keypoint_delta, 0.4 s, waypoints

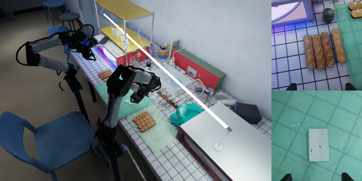R -16 839 783, -48 83 29, 52 1 85, 58. L -319 714 1091, 56 79 25, 39 1 -92, 56. Camera 907, 0 70 72, 100 1 0

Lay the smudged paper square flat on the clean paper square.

R478536521501503496502499505 L500500500498500504502500496
